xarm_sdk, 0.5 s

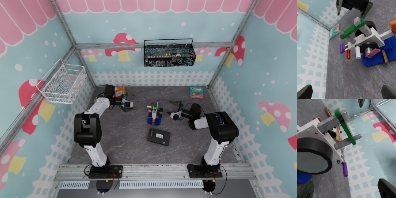R 391 -115 135, 47 88 -7, 41 -15 90, 90. L 404 142 186, 20 -91 -36, -70 12 -70, 93. Camera -125 46 876, 63 -1 -78, -1 -100 0
right.set_servo_cartesian([390.7, -115.0, 135.3, 94.1, -25.4, 150.3])
right.set_gripper_position(813)
left.set_servo_cartesian([404.0, 142.4, 186.3, -117.2, -37.9, -150.0])
left.set_gripper_position(846)

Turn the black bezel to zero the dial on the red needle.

right.set_servo_cartesian([368.0, -95.3, 92.3, 97.0, -29.9, 152.3])
right.set_gripper_position(824)
left.set_servo_cartesian([394.1, 145.8, 199.6, -116.9, -38.0, -151.2])
left.set_gripper_position(848)
